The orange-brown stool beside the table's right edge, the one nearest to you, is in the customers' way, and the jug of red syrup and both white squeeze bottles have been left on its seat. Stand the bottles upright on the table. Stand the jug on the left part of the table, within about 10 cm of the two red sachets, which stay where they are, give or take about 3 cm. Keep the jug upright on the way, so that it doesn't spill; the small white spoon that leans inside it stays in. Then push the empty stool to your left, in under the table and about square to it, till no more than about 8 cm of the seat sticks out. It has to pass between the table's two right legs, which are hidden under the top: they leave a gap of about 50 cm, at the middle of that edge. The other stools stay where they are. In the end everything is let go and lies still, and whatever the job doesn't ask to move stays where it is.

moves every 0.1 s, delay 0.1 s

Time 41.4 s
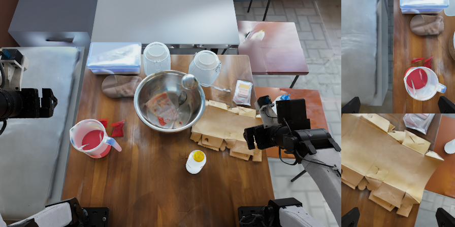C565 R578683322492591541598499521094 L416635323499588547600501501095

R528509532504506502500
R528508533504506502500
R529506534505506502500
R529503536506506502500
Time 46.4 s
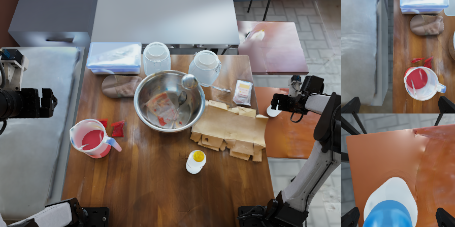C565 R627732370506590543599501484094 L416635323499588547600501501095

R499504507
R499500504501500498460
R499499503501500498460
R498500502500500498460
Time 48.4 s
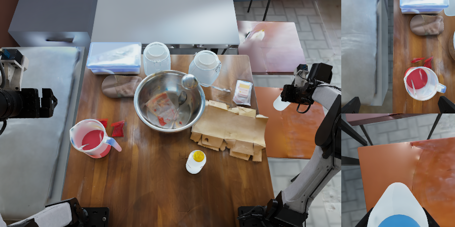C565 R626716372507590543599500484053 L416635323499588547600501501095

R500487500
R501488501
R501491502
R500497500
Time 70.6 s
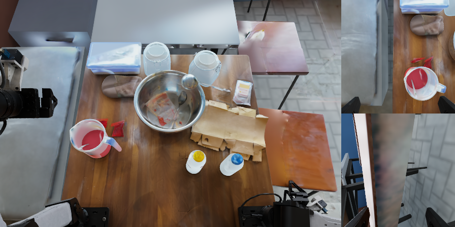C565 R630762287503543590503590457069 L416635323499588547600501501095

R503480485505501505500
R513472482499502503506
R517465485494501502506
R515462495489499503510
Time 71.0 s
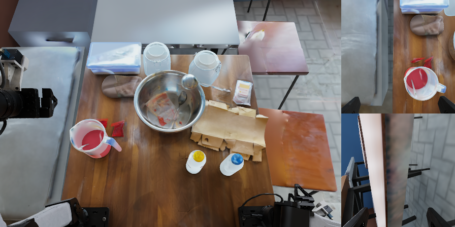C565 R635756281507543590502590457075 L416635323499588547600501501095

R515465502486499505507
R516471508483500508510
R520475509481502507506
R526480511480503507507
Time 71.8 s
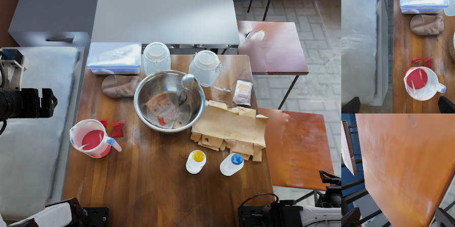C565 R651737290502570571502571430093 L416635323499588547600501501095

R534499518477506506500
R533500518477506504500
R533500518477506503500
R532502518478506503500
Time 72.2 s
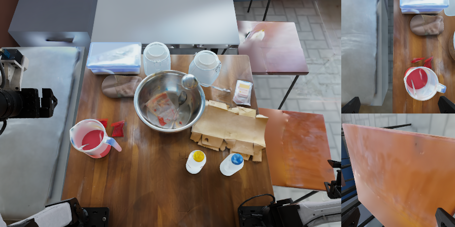C565 R661735299501583556501556417093 L416635323499588547600501501095

R531505518478506503500
R528511517477507504500
R524514515476507505500
R523514514476507505500
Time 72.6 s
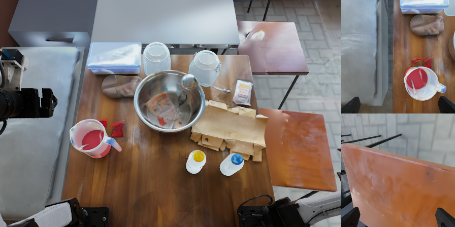C565 R673733309502591541500541409093 L416635323499588547600501501095

R525512514476506504500
R526510514476506503500
R524511513476506503500
R512511503481506503500
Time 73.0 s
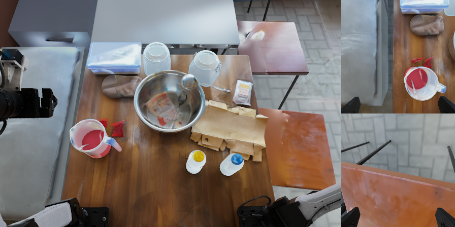C565 R686733320504597523497523403093 L416635323499588547600501501095

R508513500482505504500
R505514497482505504500
R512513502483504503500
R507511500486503502500
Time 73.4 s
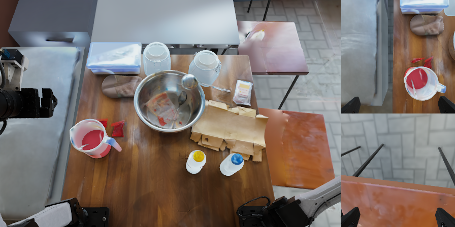C565 R691735324503599512494512401093 L416635323499588547600501501095

R500514497488503502500
R497517493490503502500
R500519493491503502500
R502519495492502501500
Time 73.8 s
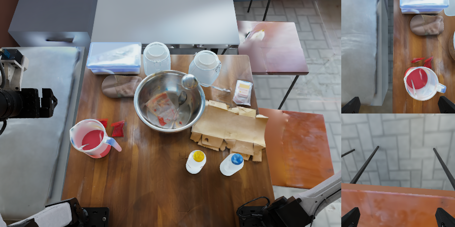C565 R691737324501600507493507400093 L416635323499588547600501501095

R503518497493501500500
R502516497493501500500
R502516498494501500500
R502514498494501499500
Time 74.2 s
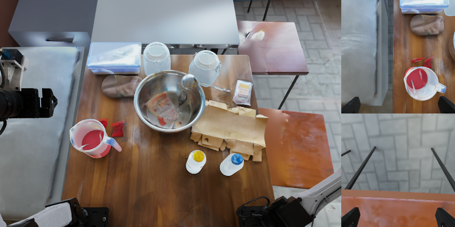C565 R692740325501600504493504400093 L416635323499588547600501501095

R500513496494501500500
R499510496495501500500
R500509496495501499500
R499509496496501499500
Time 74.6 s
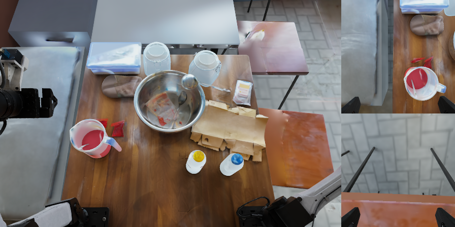C565 R692741325501600503492503400093 L416635323499588547600501501095

R500509496496501499500
R499508496496501500500
R499507497
R500503498
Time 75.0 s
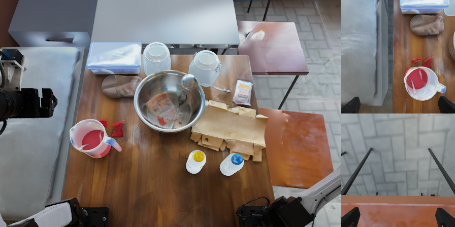C565 R692743324501600500492500400093 L416635323499588547600501501095

hold
R502496501
R502497501
R501498501
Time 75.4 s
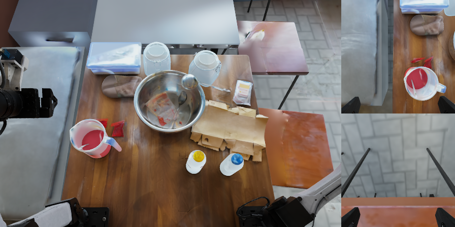C565 R692743324501600499491499400093 L416635323499588547600501501095

hold
hold
hold
hold
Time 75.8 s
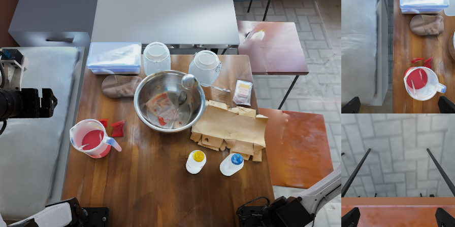C565 R692743324501600499491499400093 L416635323499588547600501501095

R497513499501500502500
R495525499501500504500
R494538498501500504500
R494546499502500505500
R496547500502500503500
R500541503503500501500
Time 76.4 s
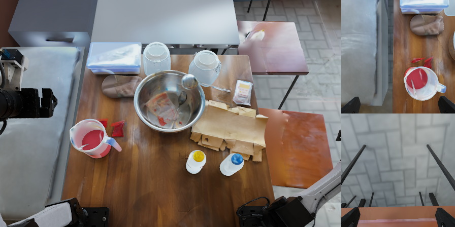C565 R689756323495600497491497400093 L416635323499588547600501501095

R503527504503499499500
R505521505504500498500
R506517505504500498500
R507518505504500498500
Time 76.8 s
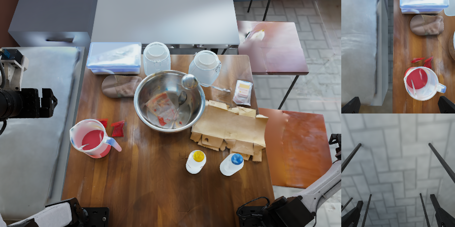C565 R689764323495600497491497400093 L416635323499588547600501501095

R504518504503500499500
R498513502
R495507502
R493502502
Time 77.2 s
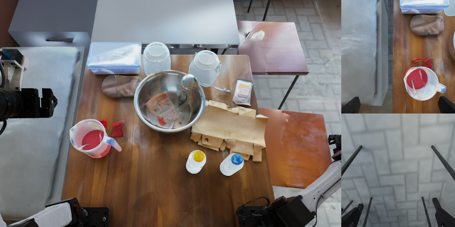C565 R689770322497600498491498400093 L416635323499588547600501501095

R492497503502499501500
R487494503501499503500
R484494503501499504500
R484495503501499504500
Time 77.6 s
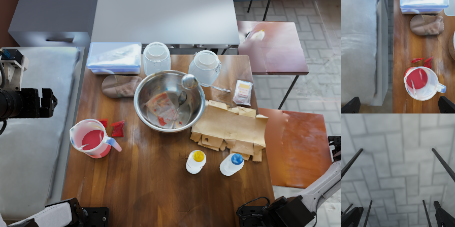C565 R689770322500600499491499400093 L416635323499588547600501501095

R484495503501499505500
R484495503500500506500
R484496503500500506500
R484496503500500506500
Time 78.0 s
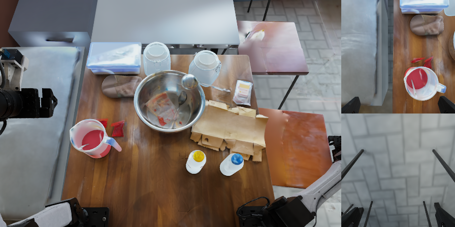C565 R690770322500600500491500400093 L416635323499588547600501501095

R484495503500500506500
R484496502500500506500
R484496502500500506500
R485497502500500505500
R486499502500500505500
R487500501500500505500
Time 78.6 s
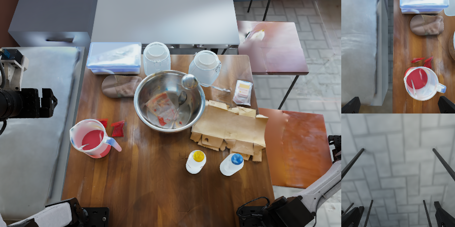C565 R689768323500600500491500400093 L416635323499588547600501501095

R487502501500500505500
R488502501500500505500
R483503500499499507500
R478504500498499509500
R473506499497498511500
R469508499497497513500
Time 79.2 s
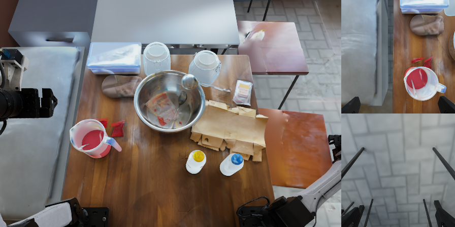C565 R688768323498600500491499400093 L416635323499588547600501501095

R464510499497497513500
R459512500498497513500
R455514500498496513500
R451514500498496513500
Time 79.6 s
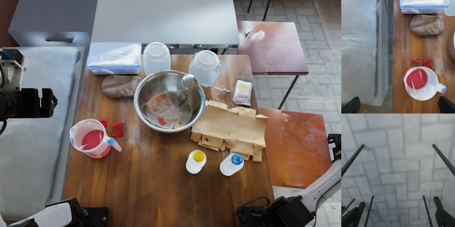C565 R686766323496600499491499400093 L416635323499588547600501501095

R449514501498496513500
R447515502498496512500
R446515502498496512500
R446516502498495511500
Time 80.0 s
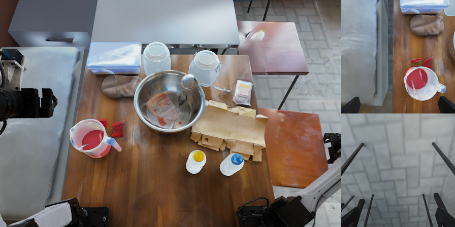C565 R680765324494600499491498400093 L416635323499588547600501501095

R445516502499495511500
R446516502499495511500
R446515502499495510500
R445515502499495510500
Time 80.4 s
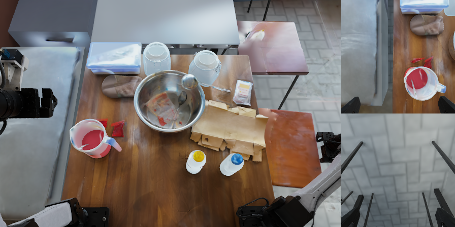C565 R672765326493600499491498400093 L416635323499588547600501501095

R443515502499494510500
R441515502499494510500
R440514503499494510500
R439514502499494510500
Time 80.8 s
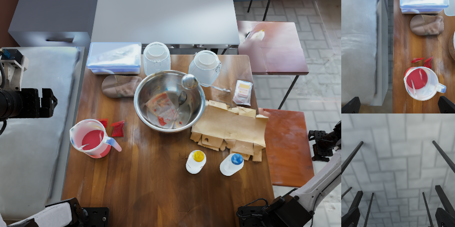C565 R661765328493600499493498400093 L416635323499588547600501501095

R436514502499494510500
R434514502500494510500
R432513502500494510500
R432513502500495510500
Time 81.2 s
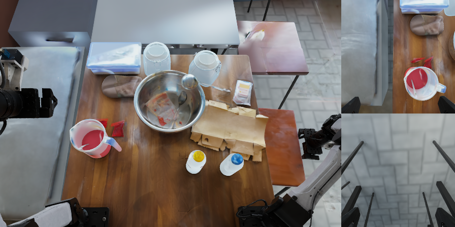C565 R650765330492600499495499400093 L416635323499588547600501501095

R433512503500495510500
R435511503500495510500
R436511503501495509500
R437510503501495509500
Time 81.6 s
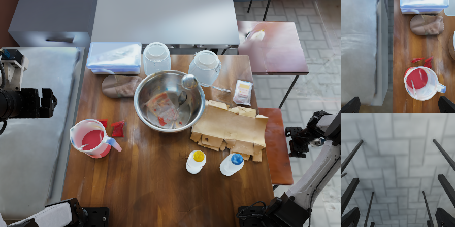C565 R636766332491600499497498400093 L416635323499588547600501501095

R439509504502495509500
R440508505502496508500
R453508502502496508500
R456507503502496508500
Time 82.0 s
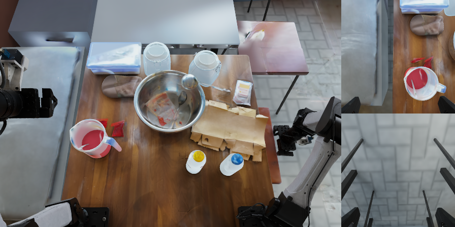C565 R623766334489599499499499400093 L416635323499588547600501501095

R460507504503496508500
R462506505503496506500
R468505504503496506500
R469505505503496506500
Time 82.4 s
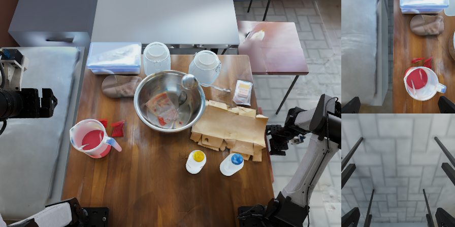C565 R616766334488599499500499400093 L416635323499588547600501501095

R471505505503497506500
R473505505503497506500
R473505505503496506500
R474504505504496506500
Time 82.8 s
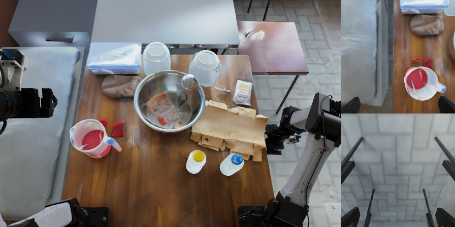C565 R612767335488599499501499400093 L416635323499588547600501501095

R475504505504496506500
R475504505504497506500
R476504505504497506500
R479504505504497506500
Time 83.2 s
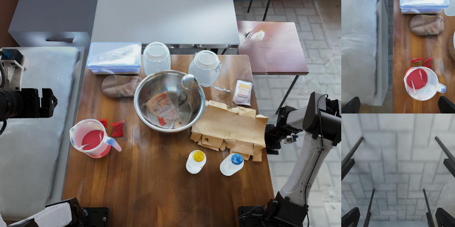C565 R609767335488599499501499400093 L416635323499588547600501501095

R482504505503497506500
R484504505503497506500
R485504505503497506500
R485504505503497506500
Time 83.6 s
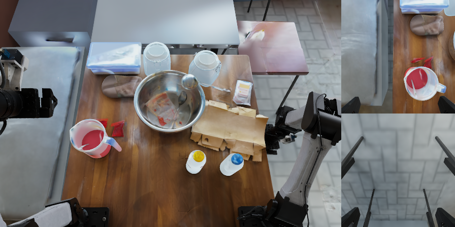C565 R608767335487599499501499400093 L416635323499588547600501501095

R486504505503497506500
R486504505503497506500
R485504505503497506500
R498500504503497504500
R510497503502498503500
R521491503501499502500
R532485503
R540477506502498497500
R547470511505498494500
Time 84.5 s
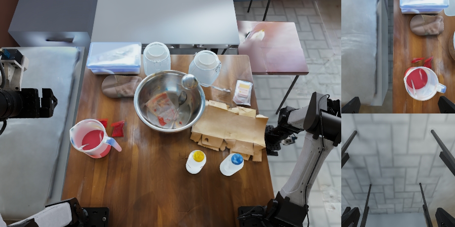C565 R609764331479598493501494400093 L416635323499588547600501501095

R548462517507497492500
R547459520508496492500
R545459518507495492500
R543460515506495492500
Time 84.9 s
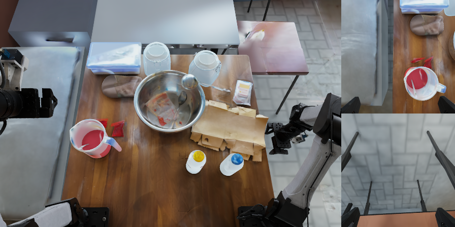C565 R615753333479598495502495400093 L416635323499588547600501501095

R542460512505495492500
R542459511505495492500
R543458511505495492500
R543457511506495492500
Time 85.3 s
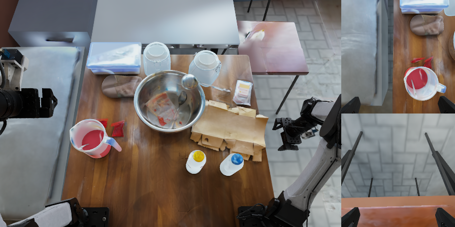C565 R621741334478597494505495400093 L416635323499588547600501501095

R538469510505496492500
R533481509505497491500
R529491509505497491500
R528495509505498491500
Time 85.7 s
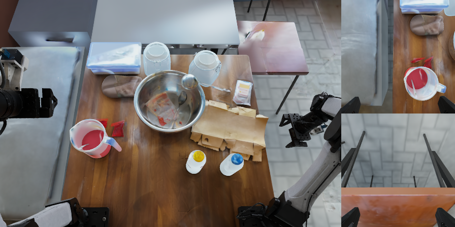C565 R622735333477597493507495400093 L416635323499588547600501501095

R529495511506498490500
R530495512506499490500
R528495513507499491500
R523496513506499492500
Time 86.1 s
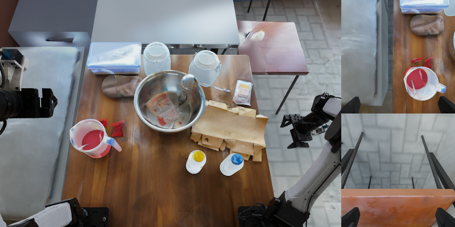C565 R626735334480598494508496400093 L416635323499588547600501501095

R514497510505499495500
R506499506503499497500
R501500503
hold
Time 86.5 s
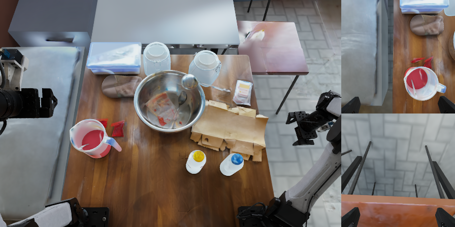C565 R630734336486599499509500400093 L416635323499588547600501501095

R498500499
R497500498
R498500498
R498501498
R497501498
R497501498
R497501498
R498501498
R498501498
R498501498
R498501498
R498501498
hold
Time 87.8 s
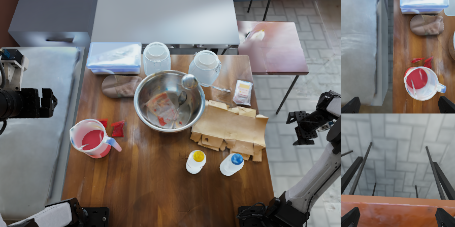C565 R630734336486599499509500400093 L416635323499588547600501501095

hold
hold
hold
hold
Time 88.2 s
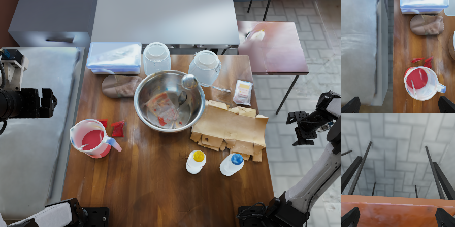C565 R630735336485599498509500400093 L416635323499588547600501501095

hold
hold
hold
hold
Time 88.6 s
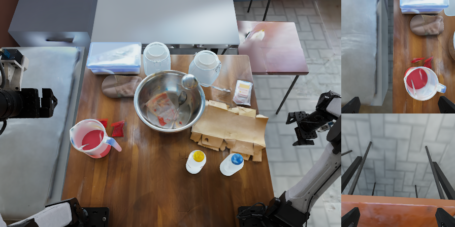C565 R630735336485599498509500400093 L416635323499588547600501501095

hold
hold
hold
hold
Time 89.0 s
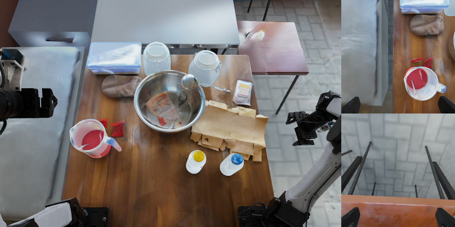C565 R630735336485599498509500400093 L416635323499588547600501501095

done
